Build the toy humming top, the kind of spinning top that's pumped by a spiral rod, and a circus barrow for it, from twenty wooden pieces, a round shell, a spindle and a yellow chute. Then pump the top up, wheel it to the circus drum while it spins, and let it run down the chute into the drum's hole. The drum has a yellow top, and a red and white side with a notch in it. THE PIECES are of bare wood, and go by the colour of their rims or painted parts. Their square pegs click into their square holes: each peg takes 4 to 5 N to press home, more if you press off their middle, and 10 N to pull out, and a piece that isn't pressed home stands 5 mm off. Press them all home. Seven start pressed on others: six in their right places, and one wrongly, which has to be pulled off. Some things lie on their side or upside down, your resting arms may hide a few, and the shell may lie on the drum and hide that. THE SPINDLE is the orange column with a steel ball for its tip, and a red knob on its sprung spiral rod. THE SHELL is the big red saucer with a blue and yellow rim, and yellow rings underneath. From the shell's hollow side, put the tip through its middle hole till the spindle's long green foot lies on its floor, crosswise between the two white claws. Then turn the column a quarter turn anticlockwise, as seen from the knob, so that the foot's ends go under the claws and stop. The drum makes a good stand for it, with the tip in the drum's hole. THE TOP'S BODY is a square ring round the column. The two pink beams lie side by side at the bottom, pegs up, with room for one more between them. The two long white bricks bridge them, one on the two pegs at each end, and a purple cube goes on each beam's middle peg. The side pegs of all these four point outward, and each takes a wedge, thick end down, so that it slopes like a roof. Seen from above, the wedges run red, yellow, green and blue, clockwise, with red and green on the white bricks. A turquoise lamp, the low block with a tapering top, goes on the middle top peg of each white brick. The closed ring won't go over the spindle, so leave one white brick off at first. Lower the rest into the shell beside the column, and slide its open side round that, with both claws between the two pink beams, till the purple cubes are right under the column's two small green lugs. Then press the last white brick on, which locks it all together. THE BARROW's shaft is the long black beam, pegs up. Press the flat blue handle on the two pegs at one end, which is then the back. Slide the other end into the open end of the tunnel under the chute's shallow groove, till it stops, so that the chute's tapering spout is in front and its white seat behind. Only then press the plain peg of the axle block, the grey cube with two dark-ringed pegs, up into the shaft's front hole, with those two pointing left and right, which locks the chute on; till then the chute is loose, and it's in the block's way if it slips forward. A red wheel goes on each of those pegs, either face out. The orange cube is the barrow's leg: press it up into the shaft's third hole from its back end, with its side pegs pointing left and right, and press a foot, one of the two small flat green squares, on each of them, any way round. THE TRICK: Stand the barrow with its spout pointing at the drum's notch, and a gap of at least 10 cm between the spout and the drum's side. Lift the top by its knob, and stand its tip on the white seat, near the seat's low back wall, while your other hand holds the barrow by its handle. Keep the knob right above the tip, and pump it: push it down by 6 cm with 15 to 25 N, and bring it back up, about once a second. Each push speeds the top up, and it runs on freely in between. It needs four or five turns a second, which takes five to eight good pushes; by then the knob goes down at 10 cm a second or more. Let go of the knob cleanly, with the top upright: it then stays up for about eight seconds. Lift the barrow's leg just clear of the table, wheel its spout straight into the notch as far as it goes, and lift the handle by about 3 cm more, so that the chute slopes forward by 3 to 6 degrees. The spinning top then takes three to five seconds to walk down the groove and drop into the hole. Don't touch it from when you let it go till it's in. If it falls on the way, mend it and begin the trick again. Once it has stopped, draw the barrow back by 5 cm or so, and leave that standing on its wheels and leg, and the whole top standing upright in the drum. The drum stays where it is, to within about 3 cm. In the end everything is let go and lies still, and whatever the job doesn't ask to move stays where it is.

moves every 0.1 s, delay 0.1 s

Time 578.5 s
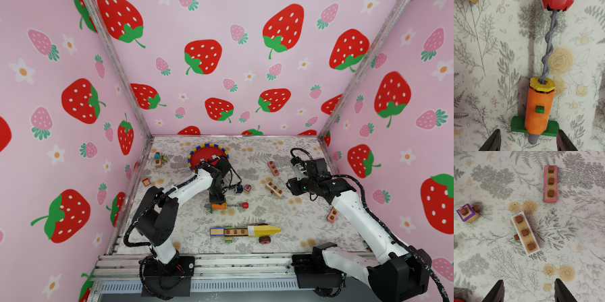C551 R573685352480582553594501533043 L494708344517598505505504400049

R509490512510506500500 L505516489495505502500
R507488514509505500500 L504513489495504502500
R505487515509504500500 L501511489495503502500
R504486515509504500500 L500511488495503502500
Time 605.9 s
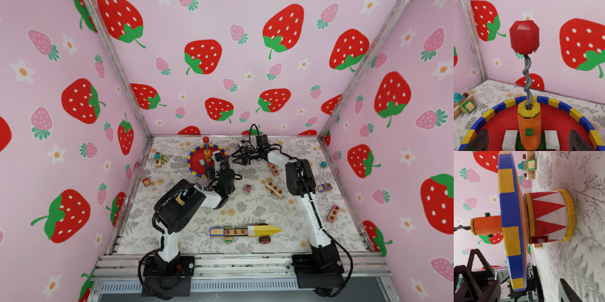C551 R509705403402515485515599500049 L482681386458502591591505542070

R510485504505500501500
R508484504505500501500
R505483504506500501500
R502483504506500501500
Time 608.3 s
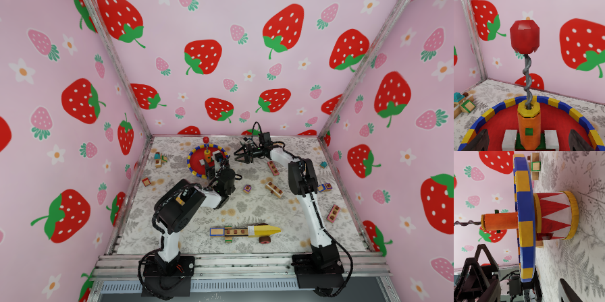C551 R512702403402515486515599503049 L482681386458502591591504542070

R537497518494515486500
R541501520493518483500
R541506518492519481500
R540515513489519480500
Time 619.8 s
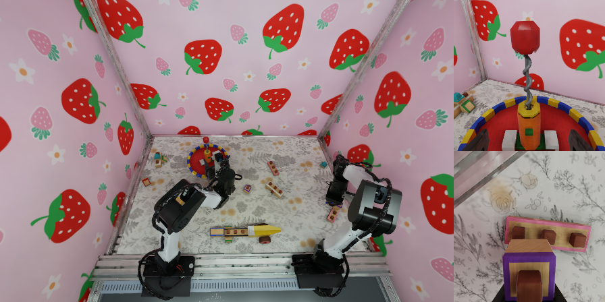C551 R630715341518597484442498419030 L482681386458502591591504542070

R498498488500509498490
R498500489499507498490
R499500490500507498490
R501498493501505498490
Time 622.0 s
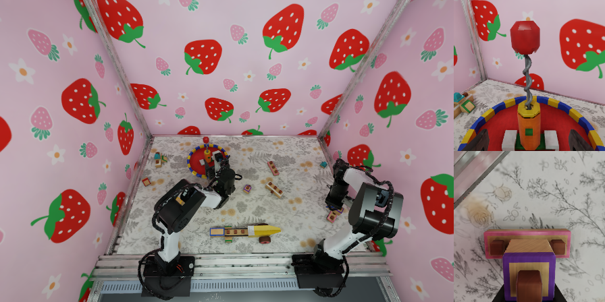C551 R629716336518597481434497425030 L482681386458502591591504542070

R502509504
R502510505
R502510504
R502510504
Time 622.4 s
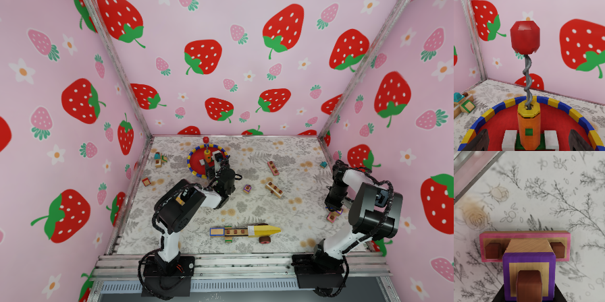C551 R629717336518597482434498425030 L482681386458502591591504542070

R502511504
R502509504
R501508503
R501508503
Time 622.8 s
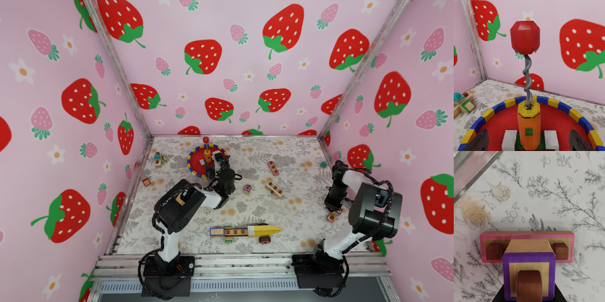C551 R629718337518597483434499425030 L482681386458502591591504542070

R501508502
R501508502
R501506501
R500503501
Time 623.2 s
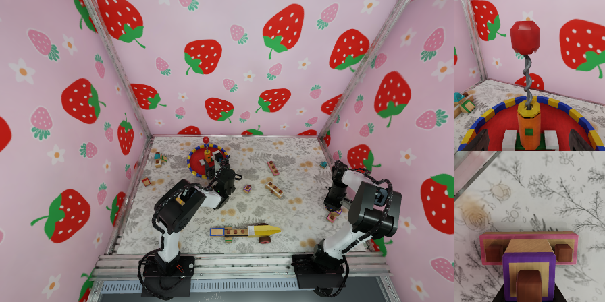C551 R630720337518597482434499425030 L482681386458502591591504542070

hold
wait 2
R496510500501500502490
R493519500502501504490
R489523500502501506490
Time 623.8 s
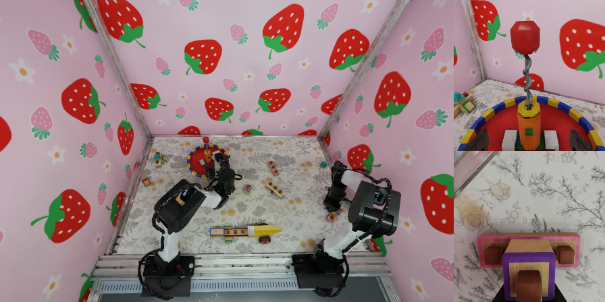C551 R630721337518597483434499425031 L482681386458502591591504542070

R485524500502502509490
R484522499501502509490
R485521498500501509490
R485521498500501509490
R485521498500501509490
R489516498500501506490
R493511498500501504490
R497504498500501501490
R500498499500501499490
R500498499
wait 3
R498497503501496500490
R495496506501492500490
R491493509501485500490
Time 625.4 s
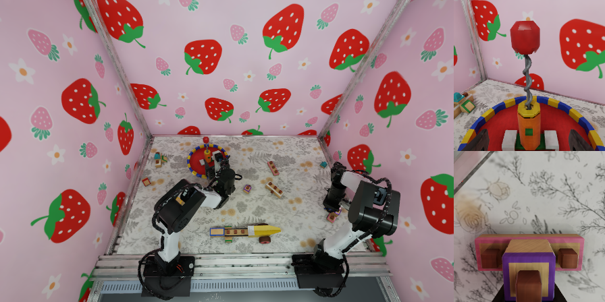C551 R629722337519597483435499424031 L482681386458502591591504542070

R488491513502479501490
R486489515502475501490
R484487516503474501490
R483486516503473501490
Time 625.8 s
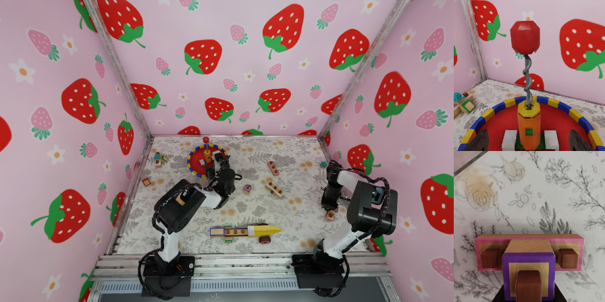C551 R626721340521597486450498414031 L482681386458502591591504542070

R483486516503473501490
R483486515503472501490
R483487515503472501490
R482486515503472501490
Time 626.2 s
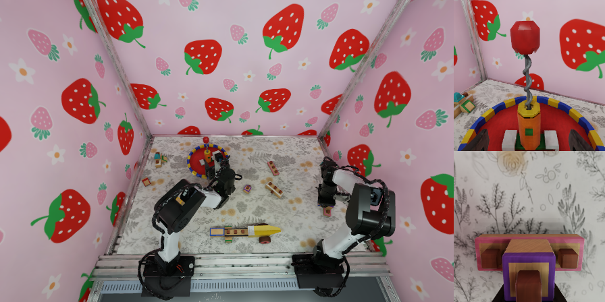C551 R620718344523597492477498403031 L482681386458502591591504542070

R482487515503472501490
R481487514503472501490
R480488515504472501490
R479488514504472501490
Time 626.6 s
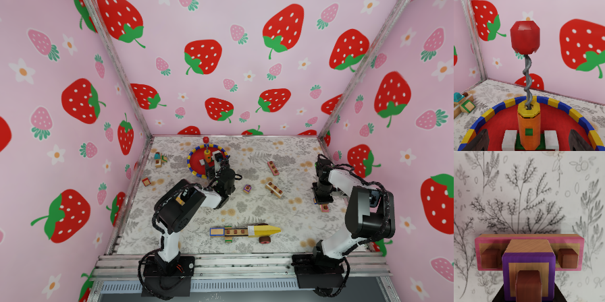C551 R615717347524597498504497400031 L482681386458502591591504542070

R479489514504472501490
R479490515504472501490
R478491515504472501490
R478495514504474501490
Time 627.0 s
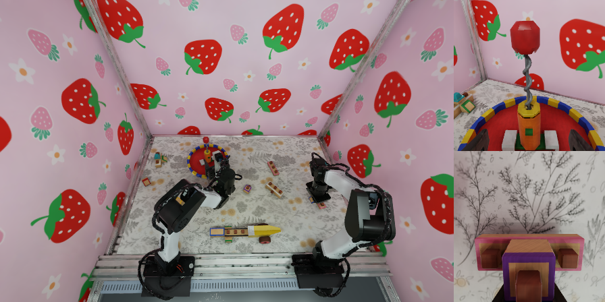C551 R610716349525597503530496405031 L482681386458502591591504542070

R478497514505475501490
R484502512505482501490
R489504511506488502490
R493504511506493502490
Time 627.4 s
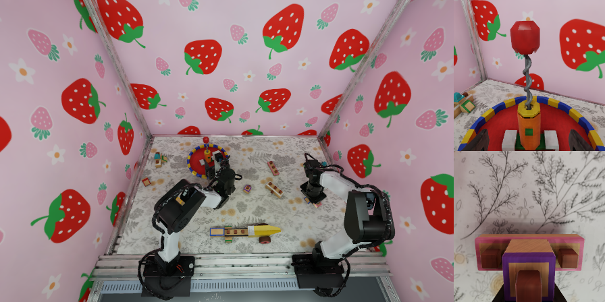C551 R606718349524597507546494412031 L482681386458502591591504542070

R494503511506495503490
R493502512506496503490
R493504511505497503490
R494506509504498503490
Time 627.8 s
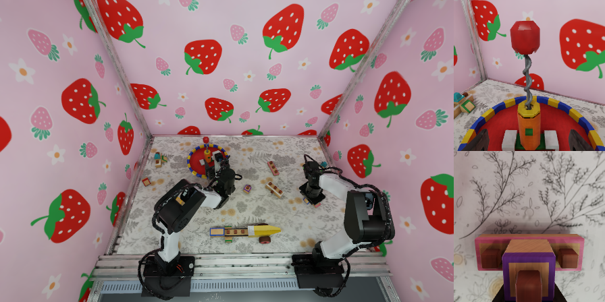C551 R606720350524597509549496413031 L482681386458502591591504542070

R494506508504498503490
R494504508503498503490
R494501508504498503490
R494501508504498503490
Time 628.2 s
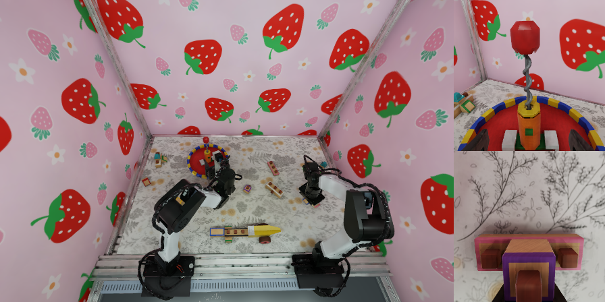C551 R606721350524597510550496413031 L482681386458502591591504542070

R494501508503498503490
R494501508503498503490
R494501508503498503490
R494501508503498503490
R494501508503498503490
R494501507503498502490
R494501506502499502490
R495500504
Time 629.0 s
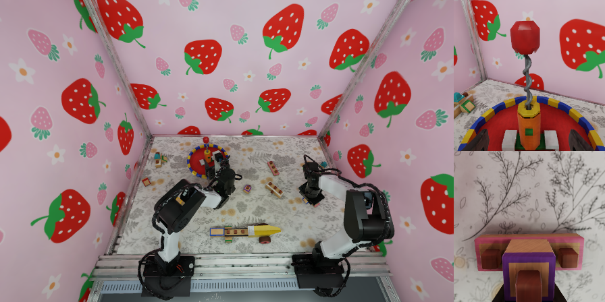C551 R605721352523597513551500414031 L482681386458502591591504542070

R498500500
hold
hold
R500500499500500501514 L504489494
R500500499500500500514 L509477489
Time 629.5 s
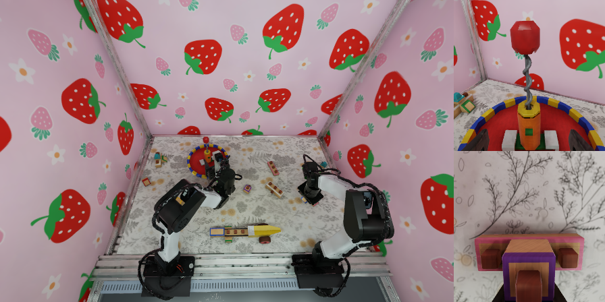C551 R604722352522597513551500414031 L483681386458502591591504542070

R500500499500500500513 L506466487497501503500
R503499498 L500456488495502505500
R501486495 L486464496491503509480
R498474493 L479478502486505514480
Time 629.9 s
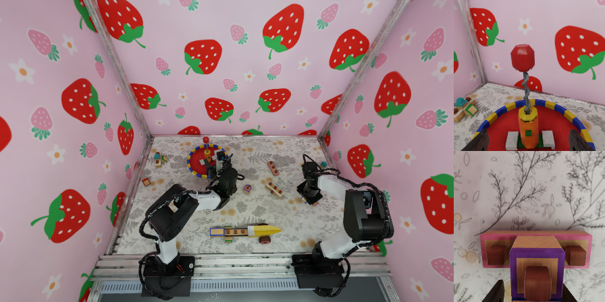C551 R603722352520597514552501414043 L484670381460503592592507540061

R490462497498500496500 L475496504481508517489
R484452505500500493500 L473506504478509518500
R486459506500501493500 L481509501481508515500
R483470504499501489507 L484513497482508513500
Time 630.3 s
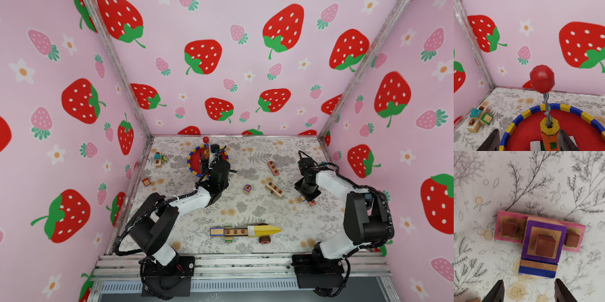C551 R596712355521597514556500417043 L476667383464511593592523533051

R480480502498502486507 L484516495482508512500
R473484507498501482500 L480515493482508511500
R482487506499502485500 L483511494486506508500
R485488506502503484500 L485512492486506507500
